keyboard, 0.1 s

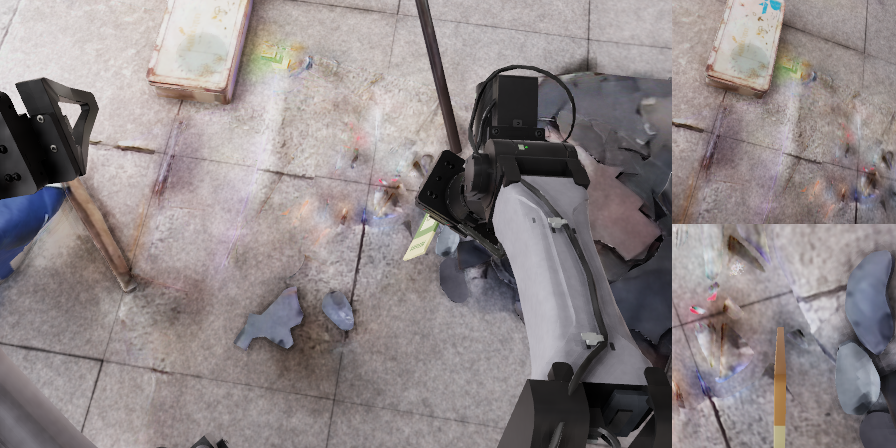R 132 700 288, -15 95 28, 86 27 -44, 3. L -229 416 246, 19 64 74, 95 -30 2, 84. Camera 809, 0 94 35, 100 0 0

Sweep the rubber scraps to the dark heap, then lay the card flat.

R> a21 f2 s7 q1 x3
